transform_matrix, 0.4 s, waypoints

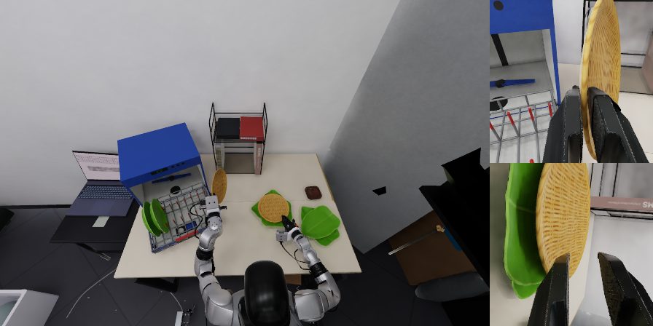R 379 -157 103, 88 34 -35, 33 11 94, 23. L 432 195 274, 98 14 -12, 14 -99 0, 6. Camera -46 71 1051, 65 -3 -76, -4 -100 1
right matrix: -0.355 0.326 0.876 0.379 0.935 0.113 0.336 -0.157 0.011 0.938 -0.345 0.103; gripper: 0.023
left matrix: 0.115 0.140 0.983 0.432 0.013 -0.990 0.139 0.195 0.993 -0.003 -0.116 0.274; gripper: 0.006

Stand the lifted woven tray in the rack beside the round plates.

right matrix: -0.373 0.563 0.738 0.357 0.928 0.240 0.286 -0.171 -0.016 0.791 -0.611 0.093; gripper: 0.024
left matrix: 0.081 0.602 0.794 0.382 -0.075 -0.791 0.607 0.346 0.994 -0.108 -0.019 0.288; gripper: 0.000
